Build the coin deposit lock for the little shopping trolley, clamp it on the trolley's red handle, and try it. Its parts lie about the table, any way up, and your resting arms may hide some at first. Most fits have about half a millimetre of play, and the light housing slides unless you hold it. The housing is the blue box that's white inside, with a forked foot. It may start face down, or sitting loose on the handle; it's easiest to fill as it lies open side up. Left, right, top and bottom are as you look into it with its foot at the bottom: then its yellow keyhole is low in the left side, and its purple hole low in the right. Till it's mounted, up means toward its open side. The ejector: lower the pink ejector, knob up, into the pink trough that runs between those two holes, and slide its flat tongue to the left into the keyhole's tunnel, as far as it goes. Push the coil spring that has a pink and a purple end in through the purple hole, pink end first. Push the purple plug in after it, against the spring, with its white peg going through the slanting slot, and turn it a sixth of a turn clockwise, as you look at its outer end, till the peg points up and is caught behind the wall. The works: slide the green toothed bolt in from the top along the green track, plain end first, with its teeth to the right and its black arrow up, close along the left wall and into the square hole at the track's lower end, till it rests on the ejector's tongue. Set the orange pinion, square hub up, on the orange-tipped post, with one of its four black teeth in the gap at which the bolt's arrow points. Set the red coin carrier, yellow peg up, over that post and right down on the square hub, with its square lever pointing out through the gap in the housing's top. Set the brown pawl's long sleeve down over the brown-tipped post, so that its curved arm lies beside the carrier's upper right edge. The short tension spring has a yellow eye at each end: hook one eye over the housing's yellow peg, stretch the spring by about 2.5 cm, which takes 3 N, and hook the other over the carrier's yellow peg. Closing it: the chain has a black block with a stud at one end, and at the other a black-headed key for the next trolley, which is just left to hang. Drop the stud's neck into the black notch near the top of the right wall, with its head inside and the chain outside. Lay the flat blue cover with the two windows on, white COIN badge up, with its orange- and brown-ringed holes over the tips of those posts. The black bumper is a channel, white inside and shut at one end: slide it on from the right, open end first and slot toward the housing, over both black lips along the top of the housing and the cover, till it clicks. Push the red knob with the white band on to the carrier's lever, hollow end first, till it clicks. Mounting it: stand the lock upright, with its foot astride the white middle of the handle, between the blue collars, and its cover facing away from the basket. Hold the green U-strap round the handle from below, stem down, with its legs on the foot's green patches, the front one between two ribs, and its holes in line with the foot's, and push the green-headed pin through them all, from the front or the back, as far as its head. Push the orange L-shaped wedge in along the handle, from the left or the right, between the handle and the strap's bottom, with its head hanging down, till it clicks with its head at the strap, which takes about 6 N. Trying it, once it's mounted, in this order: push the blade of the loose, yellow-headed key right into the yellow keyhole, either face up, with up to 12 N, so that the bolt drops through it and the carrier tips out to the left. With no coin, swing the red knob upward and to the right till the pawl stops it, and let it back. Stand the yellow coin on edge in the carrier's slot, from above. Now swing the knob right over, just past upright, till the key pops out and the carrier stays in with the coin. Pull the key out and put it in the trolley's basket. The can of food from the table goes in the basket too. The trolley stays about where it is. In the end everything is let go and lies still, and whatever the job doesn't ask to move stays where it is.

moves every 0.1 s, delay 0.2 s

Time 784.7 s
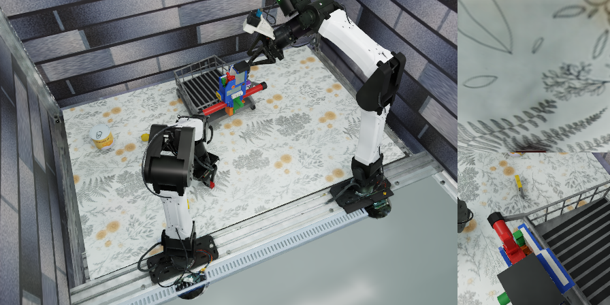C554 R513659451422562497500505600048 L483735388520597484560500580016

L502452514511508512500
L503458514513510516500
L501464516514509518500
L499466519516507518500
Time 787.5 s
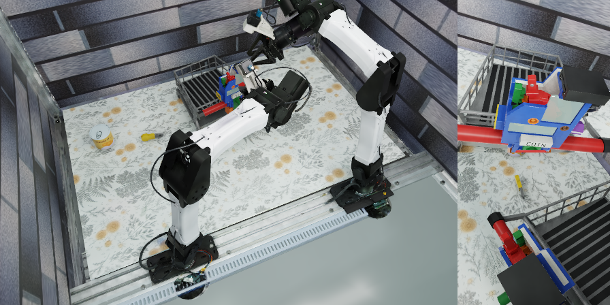C554 R513659451422562497500505600048 L509664427455530584583479552016

L492493511506498499500
L493493510506498499500
L494492508505498499500
L497492505505499498500
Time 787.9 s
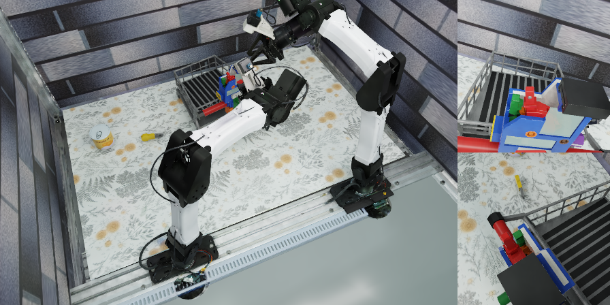C554 R513659451422562497500505600048 L507664430453528584582479553016

L498493503504499498500
L498494502504499498500
L498494502504499498500
L498494502504499498500
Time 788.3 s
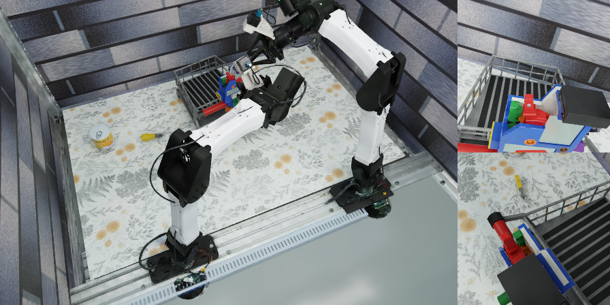C554 R513659451422562497500505600048 L507663430453527584582478553016

L497495501504499499500
L497495500503499499500
L497494499
L498492499
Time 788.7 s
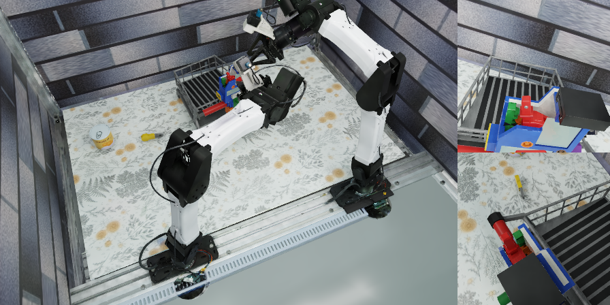C554 R513659451422562497500505600048 L507664431453526584582477553016

L498493498
L498494498
L498495498
L499497499
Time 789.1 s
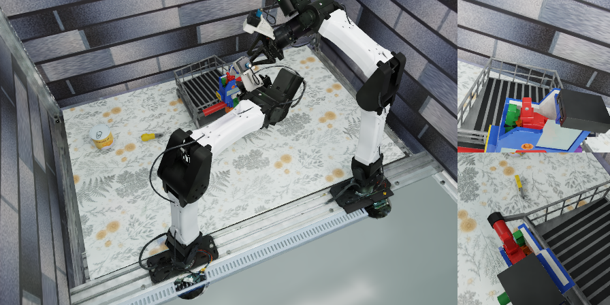C554 R513659451422562497500505600048 L506663431453525584581476553016

hold
hold
hold
L499500505
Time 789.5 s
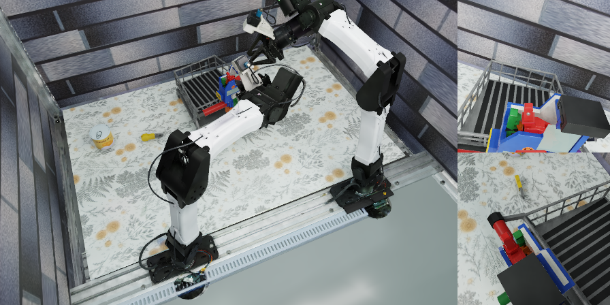C554 R513659451422562497500505600048 L506662431452524585581475553016

L497498509499501500500
L495498513
L495497514
L498498515499503499500
L499498515499504498500
L500498516499504498500
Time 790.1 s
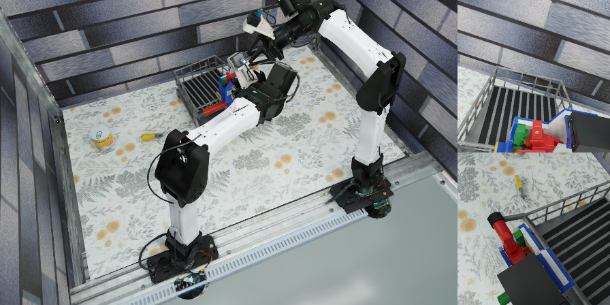C554 R513659451422562497500505600048 L501661434450524583580476555016

L500498516500504498500
L500498516500504498500
L501499517499504498500
L501500517499504498500
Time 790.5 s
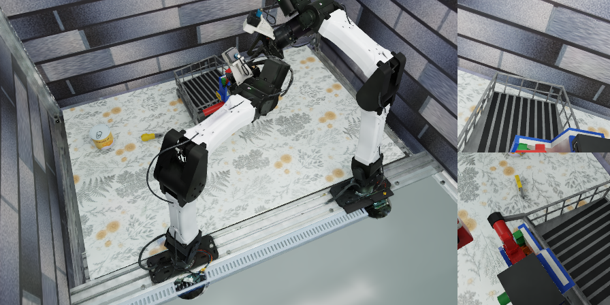C554 R513659451422562497500505600048 L498660437450524583580476555016

L501501518499504498500
L503507518499504499500
L504510518499504499500
L507511516499504499500
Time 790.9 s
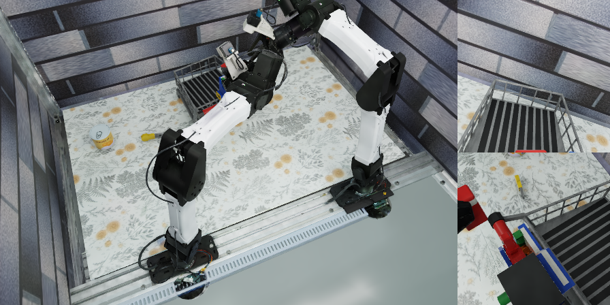C554 R513659451422562497500505600048 L495657440450524583580474555016

L509514513498504500500
L510517511498504500500
L510520509497503500500
L510523508496503500500
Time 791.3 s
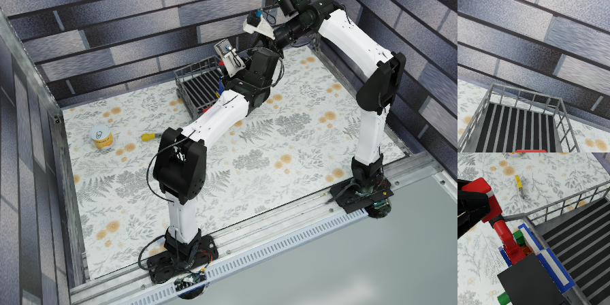C554 R513659451422562497500505600048 L495657442451523584580473554016

L509523508496503501500
L509521507496503501500
L508519507497503500500
L508517507497503500500
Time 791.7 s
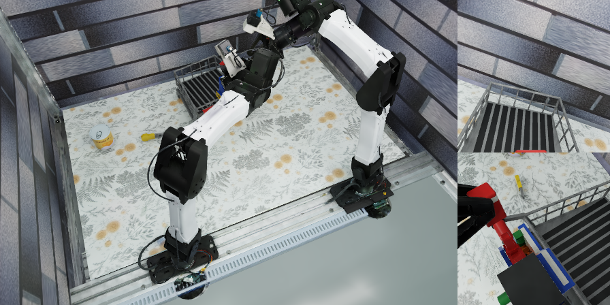C554 R513659451422562497500505600048 L495659443451523584580473554016

L508517507497503500500
L508517506496503501500
L507516505496503501500
L505511503498502500500
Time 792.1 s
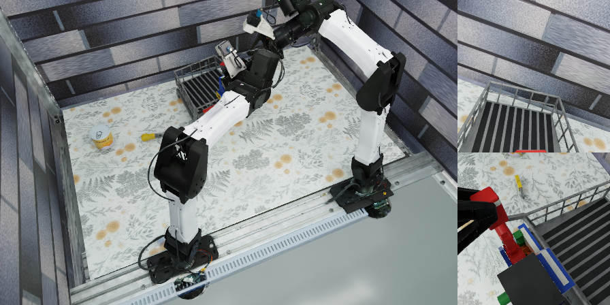C554 R513659451422562497500505600048 L496660443452524584580473553016

L503504501
hold
L501498500
hold
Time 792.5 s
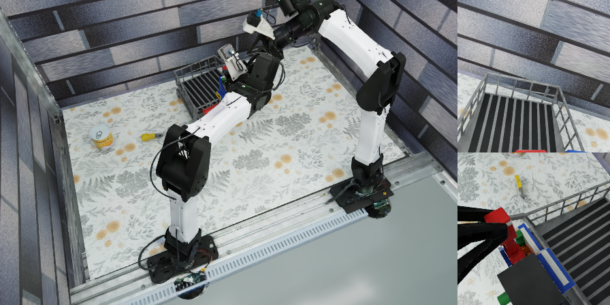C554 R513659451422562497500505600048 L497663444453526585581475553016

hold
L501498501
L502498502500501499500
L502498502
L502497501
L502497501
L502497501
L502497501
L502497501
L502497501
L501498501
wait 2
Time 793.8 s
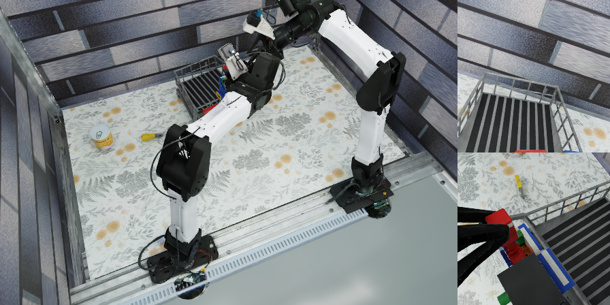C554 R513659451422562497500505600048 L497663445454526585581474552016

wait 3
L499504499
L500506498
L500507498500499501500
L500509499
L499511499
L499513499
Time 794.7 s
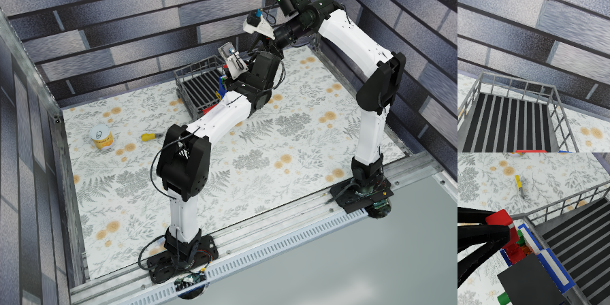C554 R513659451422562497500505600048 L498663445455526585582473551016

L501515499
L501516499
L502517500
L502518501
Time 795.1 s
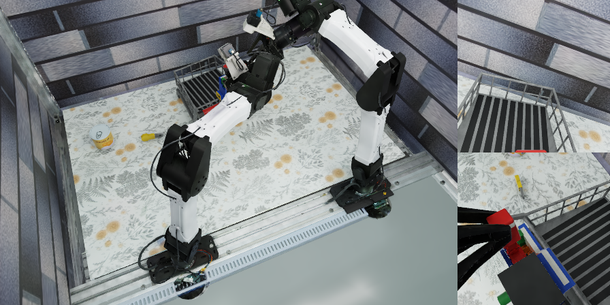C554 R513659451422562497500505600048 L498663445454524585581472552016

L501519502497500502500
L501519501497501502500
L502520501496501502500
L501520501496501502500
